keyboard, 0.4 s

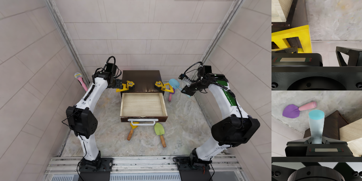R 350 558 468, -27 86 43, -71 12 -69, 23. L -163 575 532, -1 85 53, -100 -1 -1, 85. Camera 811, 0 77 64, 100 0 0

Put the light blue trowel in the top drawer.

R> a50 r11 s9 i1 q8 x23 L> f17 w2
